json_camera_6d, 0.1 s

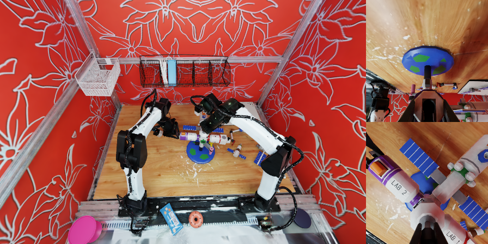R 117 39 791, -24 38 90, 78 -48 41, 16. L -31 76 855, 51 59 62, 8 -76 65, 33. Camera 863, 1 -64 -77
{"right": {"position": [0.117, 0.039, 0.791], "rotation": [-0.584, -0.792, 0.178, 0.776, -0.481, 0.408], "gripper": 0.016}, "left": {"position": [-0.031, 0.076, 0.855], "rotation": [-0.855, 0.281, 0.436, 0.081, -0.757, 0.648], "gripper": 0.033}}

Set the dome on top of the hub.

{"right": {"position": [0.116, 0.041, 0.794], "rotation": [-0.587, -0.788, 0.183, 0.772, -0.478, 0.418], "gripper": 0.000}, "left": {"position": [-0.031, 0.075, 0.855], "rotation": [-0.855, 0.281, 0.436, 0.081, -0.757, 0.648], "gripper": 0.000}}
